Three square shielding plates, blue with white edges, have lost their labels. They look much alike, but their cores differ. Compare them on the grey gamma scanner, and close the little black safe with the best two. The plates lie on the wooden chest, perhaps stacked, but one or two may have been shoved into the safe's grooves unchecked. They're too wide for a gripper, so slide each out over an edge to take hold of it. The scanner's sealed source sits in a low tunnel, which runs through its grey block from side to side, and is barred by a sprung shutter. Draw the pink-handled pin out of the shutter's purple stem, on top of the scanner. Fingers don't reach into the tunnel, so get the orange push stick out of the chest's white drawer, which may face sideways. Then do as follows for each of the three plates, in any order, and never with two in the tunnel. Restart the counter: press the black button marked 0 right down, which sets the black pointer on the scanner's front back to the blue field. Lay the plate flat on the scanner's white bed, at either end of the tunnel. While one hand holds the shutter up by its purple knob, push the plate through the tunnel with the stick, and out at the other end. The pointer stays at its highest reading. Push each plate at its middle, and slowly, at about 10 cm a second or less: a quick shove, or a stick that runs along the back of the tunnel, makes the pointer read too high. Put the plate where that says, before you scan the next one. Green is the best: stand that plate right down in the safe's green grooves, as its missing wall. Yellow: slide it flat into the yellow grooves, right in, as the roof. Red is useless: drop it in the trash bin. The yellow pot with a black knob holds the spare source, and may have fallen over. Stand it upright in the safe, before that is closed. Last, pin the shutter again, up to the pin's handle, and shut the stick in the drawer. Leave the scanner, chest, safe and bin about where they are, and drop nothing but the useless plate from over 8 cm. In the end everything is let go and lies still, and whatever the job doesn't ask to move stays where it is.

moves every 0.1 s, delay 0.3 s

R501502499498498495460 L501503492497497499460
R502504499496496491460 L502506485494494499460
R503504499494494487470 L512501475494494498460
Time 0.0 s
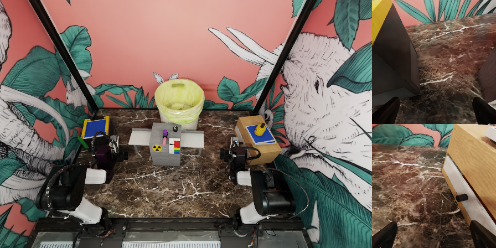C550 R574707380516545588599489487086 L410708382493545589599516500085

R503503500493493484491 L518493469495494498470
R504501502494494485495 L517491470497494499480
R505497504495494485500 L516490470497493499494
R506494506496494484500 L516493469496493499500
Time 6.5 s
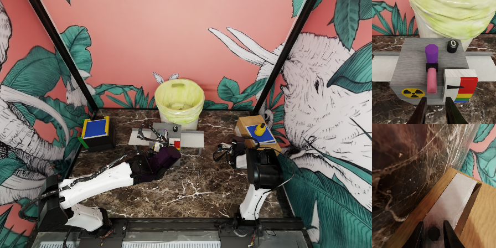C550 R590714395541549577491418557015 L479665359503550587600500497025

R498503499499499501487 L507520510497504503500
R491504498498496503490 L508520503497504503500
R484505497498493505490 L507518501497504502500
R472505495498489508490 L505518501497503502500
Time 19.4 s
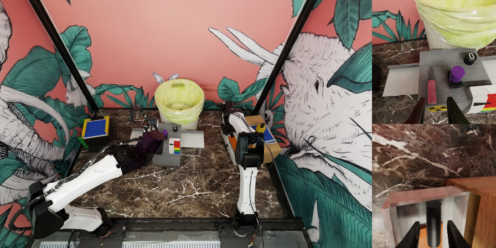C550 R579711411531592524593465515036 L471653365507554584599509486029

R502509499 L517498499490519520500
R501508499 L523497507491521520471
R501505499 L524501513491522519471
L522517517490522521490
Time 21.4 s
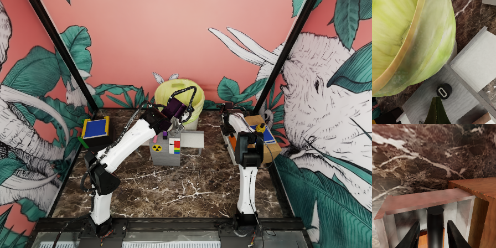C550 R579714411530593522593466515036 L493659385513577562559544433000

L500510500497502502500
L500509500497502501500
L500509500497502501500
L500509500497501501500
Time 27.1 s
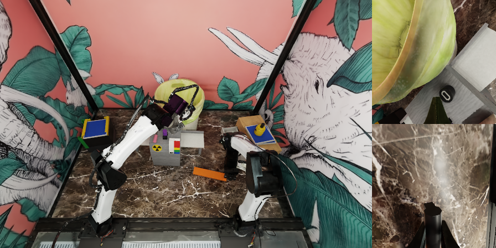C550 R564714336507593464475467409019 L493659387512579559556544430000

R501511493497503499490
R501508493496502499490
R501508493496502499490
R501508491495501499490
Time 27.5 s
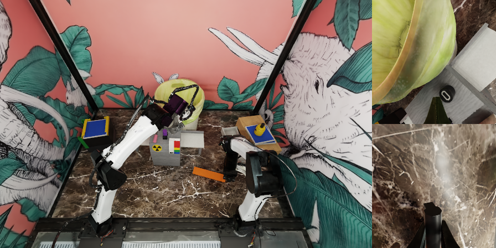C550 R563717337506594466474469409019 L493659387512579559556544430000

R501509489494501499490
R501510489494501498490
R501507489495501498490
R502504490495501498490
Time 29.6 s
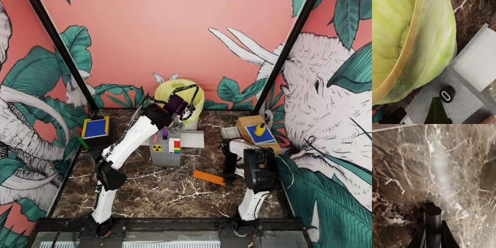C550 R564721334507592462472465411019 L492659387512579559556544430000

R500499500 L463478491505506508500
R500499499500500500500 L461482500505505510500
R500496497498500500500 L458490507504505512500
R501493494497500500500 L459493512504505513500
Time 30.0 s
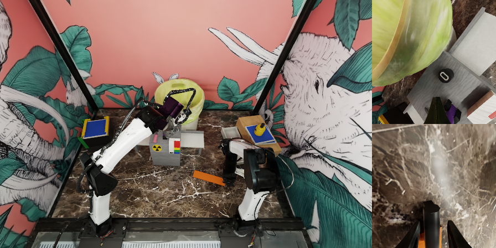C550 R564721334507592462472465411036 L485654381511579560551548428000

R501490492496500499500 L461493513504506513500
R501482499498498500500 L460495512505506511500
R501473508501497500500 L459497511506506510500
R501469513503496500500 L462499510505505509500
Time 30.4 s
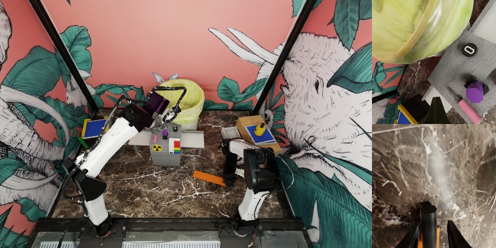C550 R564720333507591459472462412036 L470651383504577563543556429000

R503470513504493500500 L465503510505505507540
R506472511504490500500 L468509510505505506540
R508474511504487500500 L466516508503506506540
R510477513505485500500 L467516509504506505540
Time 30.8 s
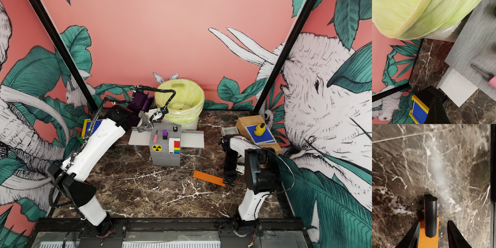C550 R564713337509592461474464410036 L454651386498574567535564431027

R511479513506483500500 L469515510504506503539
R513481513506482500500 L470516509504506503520
R511484511505486500500 L482510509504506502500
R511484512506486500500 L482511509504506502500
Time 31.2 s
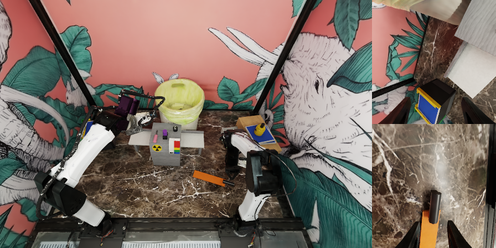C550 R567707340514593466486467406036 L439658386493573568530567432084

R511484514506485500500 L479512510504506502500
R513482516507483500500 L470517508503505502500
R511484514507486499500 L478512508503505502500
R511484514507485499500 L480511509504506502500
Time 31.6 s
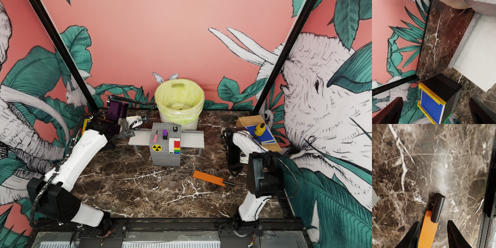C550 R569705342517594469497470405036 L432662387493571570526569432086

R511484515508484499500 L479512509504507502500
R512482518509483500500 L471516508504506502500
R511484517508486500500 L477512508503505502500
R511483519509486500506 L480511509504506502500
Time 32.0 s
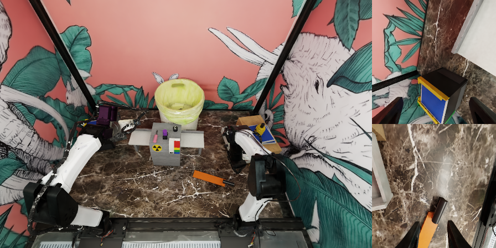C550 R572702344521595475510473404036 L421667387490570571522571433086

R511484520509485499506 L479511510504507503500
R512482522510483499500 L471517509504506503500
R510484521510486499500 L476513508503505502500
R510483522511485499500 L479513508503505502500
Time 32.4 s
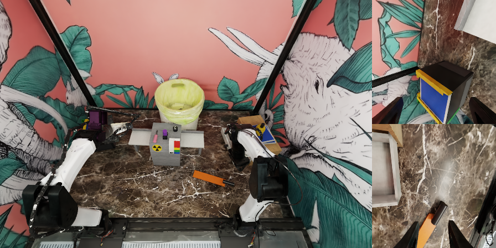C550 R575698347523595481524475406042 L408674388487568572519573434086

R511483522511484500500 L478514508503505502500
R512481524512483500500 L472521507502504502500
R510482524512486499500 L475521506501503501500
R510481525512485499500 L477524507500504501500
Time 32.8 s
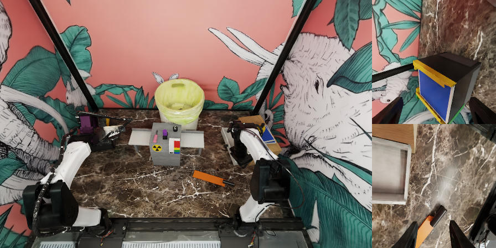C550 R577696349524596486535478409042 L400677388485566573516575436086

R510481525512483499500 L477528508499504500500
R513479527513482499500 L471533506498503500500
R510481524512485499500 L480527506498503499500
R511477527514482499500 L491528508499504499500
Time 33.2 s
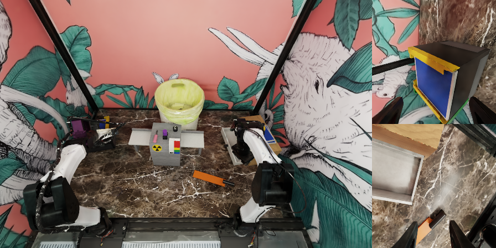C550 R580693352525597494547482413042 L389682388482565574515576437086

R513475530515478499500 L499529511499504498500
R516470533516475499500 L501526510499504498500
R516467535517472500500 L502521507498503497500
R515467537517471500500 L503511506499503498500
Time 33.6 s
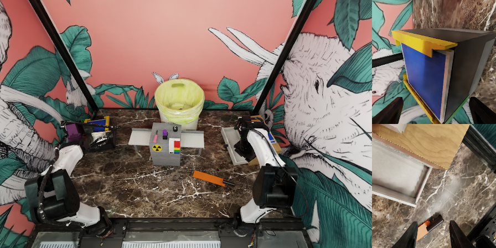C550 R584689355525597502559486421042 L382688388480566573514575436086

R514467536518470500500 L503508505500503497500
R513467536518469500500 L503509504499503497500
R513466536518468499500 L503510504499502497500
R512463537519468499500 L503510503499502497500
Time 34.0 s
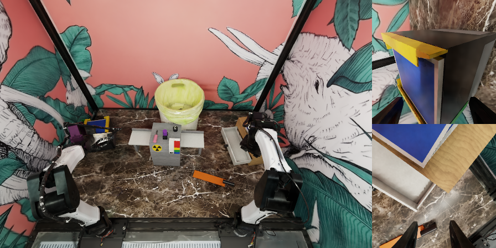C550 R590683361522597514576492435042 L382691389480566573513575435086

R512463537519468499500 L502507502
R512463537519468499500 L502502501
R513465536519468499500
R513468537518469498500
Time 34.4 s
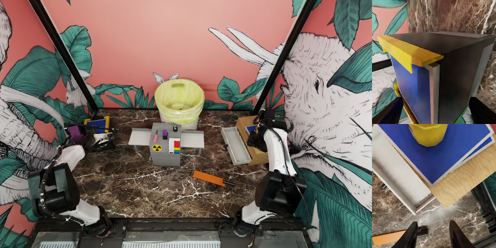C550 R596676366514595529591499459042 L382694390484567573514574434086

R514471536517470498500
R514470536516470498500
R515469535516471498500
R508476527514477499500
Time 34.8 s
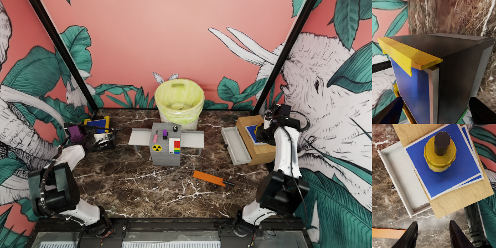C550 R601668372505591541598502482042 L383693390484567573514574435086

R505479524513480499500
R504481522512482499500
R507478525513484499500
R508480523512486498500
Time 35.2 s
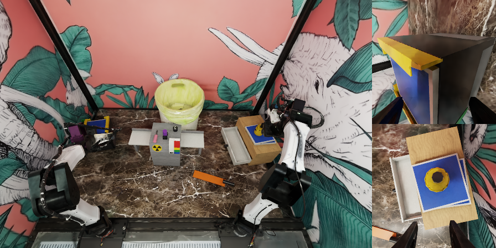C550 R605664377498589546600503499042 L383693390484567573514574435086

R504484519510489499500
R501490518509491499500
R500494518508493500500
R500496519508494500500
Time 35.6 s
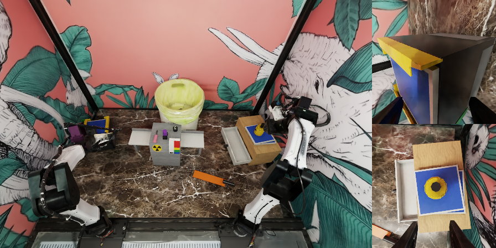C550 R608661381494586550600502510042 L383693390484567573514574435086

R501497520508494500500
R501497521509494500500
R501495521509494499500
R501493520510495499500
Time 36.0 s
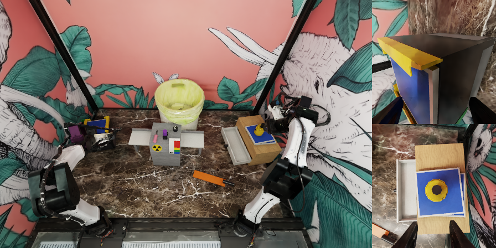C550 R608662382491587549599503513042 L383693390484567573514574435086

R501492519510496499500
R502492518510496499500
R501492517509496499500
R501493516509496500500
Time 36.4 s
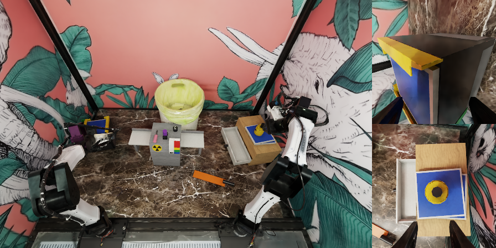C550 R608663383491586549599502514042 L383693390484567573514574435086

R501494515507497500500
R501496511506498500500
R501497508503499499500
R501497504
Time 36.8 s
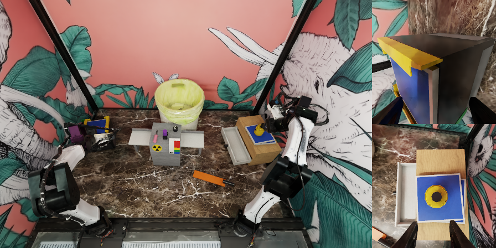C550 R608662385489584553599502517042 L383694390484567573514574435086

R501498501
hold
hold
R501502504501500499500 L500502500
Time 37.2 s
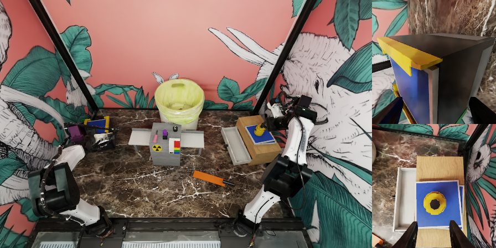C550 R608662387489582556598501518042 L383694390484567573514574435086

R501505508 L499503500
R500513513 L500508499499500500500
R498523516 L500512498498500500500
R495529516 L501517497497500500500
R495531516 L501520496496500500500
R498520511 L501516496497500500500
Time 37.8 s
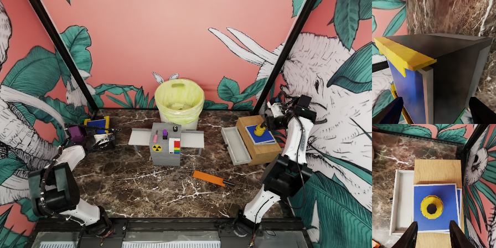C550 R609663390490581557598500519042 L383695389484568572514574434086

R501511507 L501516495496500499500
R502504503 L503515488495500499500
R502504500499503500500 L505515482495500499500
R501504499498503500500 L507515476494500498500
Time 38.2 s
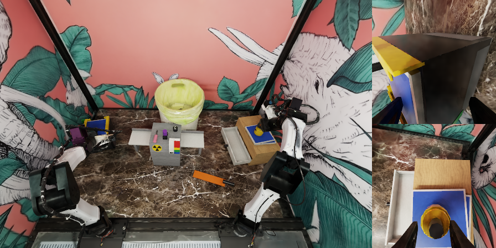C550 R607670394488582557598501520042 L383696389483567573514575435086

R500505498498502501500 L508514470493501498500
R500505498 L508514468492501498500
R500504498 L508514467492501498500
R500503499 L508514467492501498500
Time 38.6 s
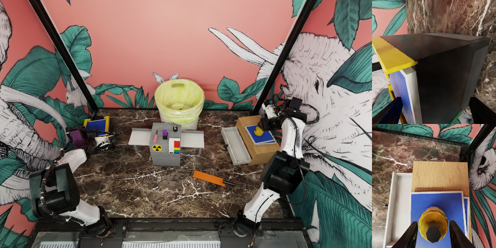C550 R608670394489581557598500518042 L383697387483565574513576437086

L508514467492501498500
L507513468492501498500
L507513469493501498500
L507514472492502497500
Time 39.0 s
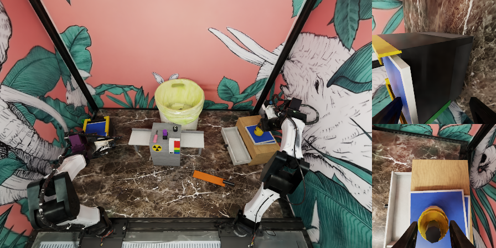C550 R608671394489582557598501518042 L385697380482565574514576436087

L507514475492502497500
L507508480493502498500
L507502483494502499500
L505490488499503500500
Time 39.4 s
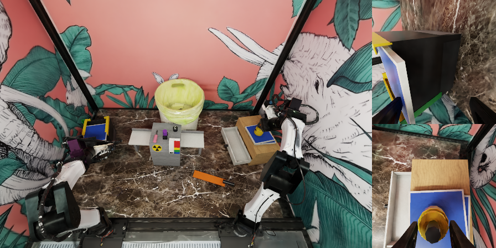C550 R608671394489582556598501518042 L385697374482566573515575436087

L504480493503503501500
L502471497510504503500
L501467499515505505500
L500471497520505506500
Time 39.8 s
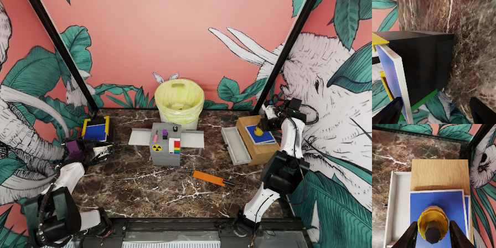C550 R608671394489582556598501518042 L386695371483567572515574435087

L500474497523506507500
L500476496525506508500
L500472498528506509500
L500469499529507510500
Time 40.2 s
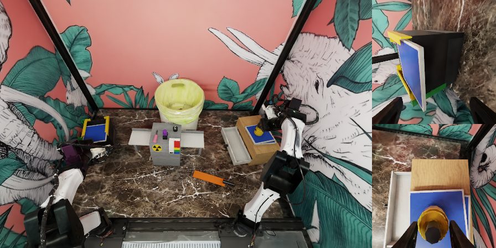C550 R608671394489582556598501518042 L386690368482556581512583446087

L500467500530508510500
L500467501529509510500
L502467502528511510500
L503473505525513508460
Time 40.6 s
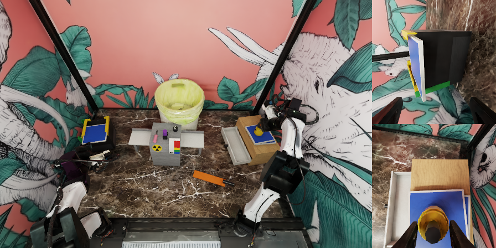C550 R608671394489582556598501518042 L386690365482538591508593463087

L503477506523515507460
L503481508520517505475
L503483509519519505495
L502485511517519504500
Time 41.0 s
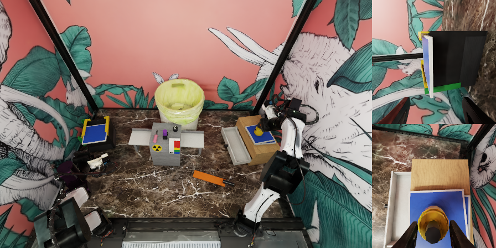C550 R608671394489582556598501518042 L384689365489519598503598482046

L501487511515518504500
L499483512514516505500
L500479508512511506500
L503482508509508505500
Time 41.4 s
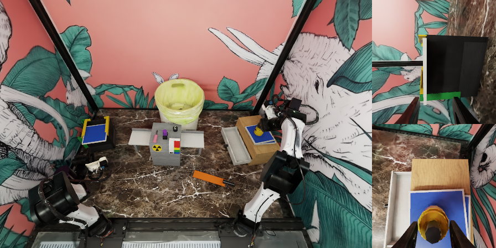C550 R608671394489582556598501518042 L383693367502511599505599489043

L504486508507506504500
L503491511504505502500
L502494512503504502500
L503495512503504501500
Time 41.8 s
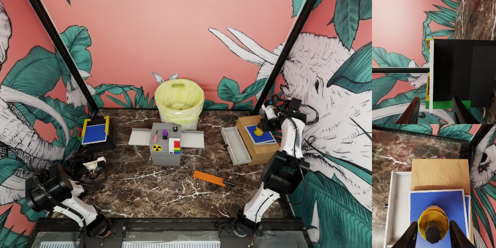C550 R608671394489582556598501518042 L383690369510503599501600497043

L502497512502504501500
L501498509502503501500
L500495506
L501496504
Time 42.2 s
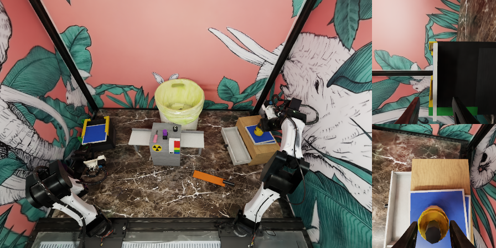C550 R608671394489582556598501518042 L383690372512502599501600498043

L501496503
L501496503
L501497503
L500497503
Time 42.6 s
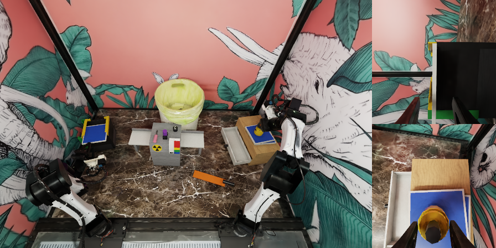C550 R608671394489582556598501518042 L383689373513501599500600499043

L500499502
hold
hold
hold
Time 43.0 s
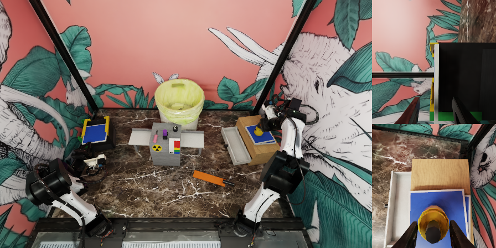C550 R608671394489582556598501518042 L383689374514500599500600500043

hold
R500500500500500500460 L502500506500499500500
R500500500500500500460 L503501513
R499500499499500500480 L505500521
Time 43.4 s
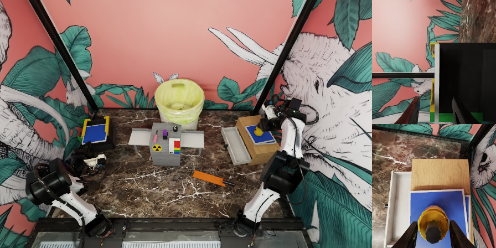C550 R608671394489582556598501518042 L383689374515500599500600500043

R498501498498500500485 L503500526
R497499495497501501485 L499501518500497499500
R496497492495501502485 L495504509498496499500
R496482496498501500490 L493506502498496498500
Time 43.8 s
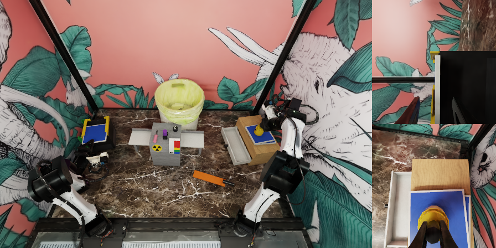C550 R608671394489582556598501518017 L387688379518498598498600502043

R498468501502501498490 L493504500498496499500
R500465504505501497490 L494503500498497499500
R489471496506501496490 L494503500498497499500
R477483485504501497490 L495502500
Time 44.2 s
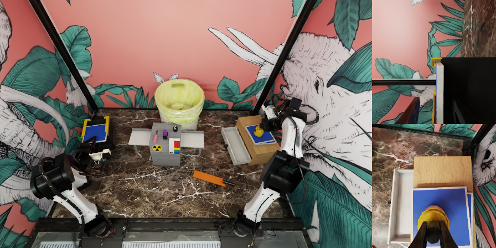C550 R606668393488583554598503518017 L387688382518499598499600502043

R472487480504501498490 L496501500
R471480478506501496490 L497499499
R474478480509501495490 L498498499
R473483479509502495490 L499497499
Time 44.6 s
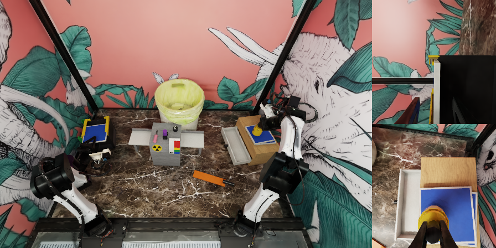C550 R600670389485585551598506519017 L387689382516500599500600500043

R480485486508502496490 L500497500
R480485487508502496490 L501497500
R479486487508502496490 L501496500
R473490481508502496490 L501497500
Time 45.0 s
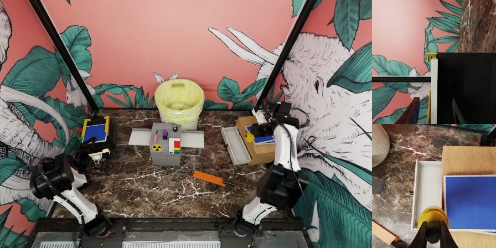C550 R588669380484584552598505521017 L386690382515501599501600499043

R480486486508502496490 L501497500
R481485487509503496490
R481487487509504496490
R474492481508504497490
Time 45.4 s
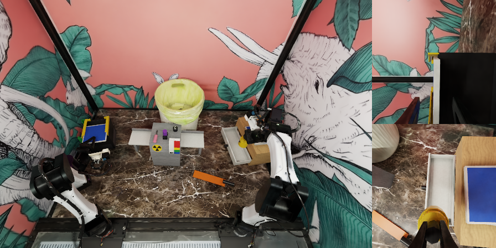C550 R578671373484584551597504523017 L386689382515500599500600500043

R482489487508504497490
R483487489509504497490
R481489489509505497490
R473492484508504497490
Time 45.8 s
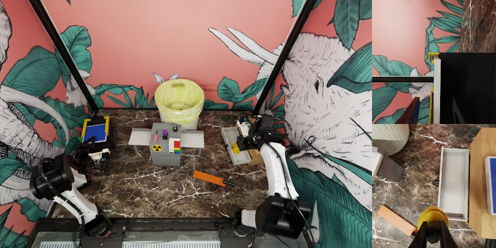C550 R569673365484584551597504525017 L386689382515500599500600500043

R483489490509505498490
R484488493510506498490
R481490493510506499490
R472492490510505499490
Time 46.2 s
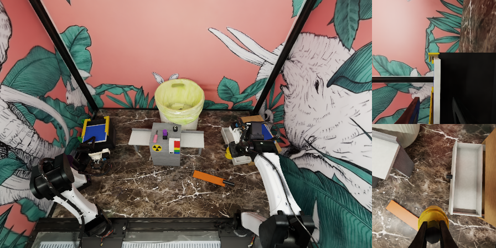C550 R559675359484584552596502527017 L386689382515500599500600500043

R481489495510505500490
R482488499510506501490
R479490500510506501490
R469492497511504501490
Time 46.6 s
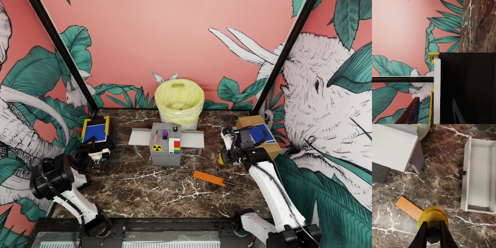C550 R549677353483584552596502529017 L386689382515500599500600500043

R477490500511504502490
R479489503511505503490
R476490505511505503490
R466492503511503504490
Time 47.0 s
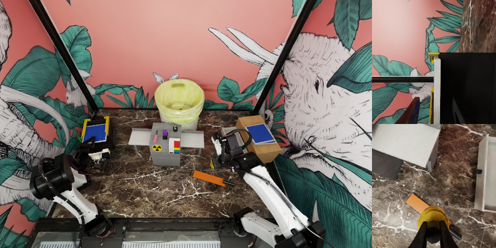C550 R539680348482584551594501533017 L386689382515500599500600500043

R472493505510504504490
R473495508509505504490
R470496509509505504490
R462498507508502504490
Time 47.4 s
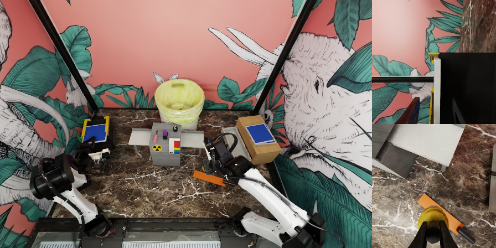C550 R530682345479583552593501536017 L386689382515500599500600500043

R469496508508503505490
R469496511508504505490
R466495512509504505490
R459499511508502505490
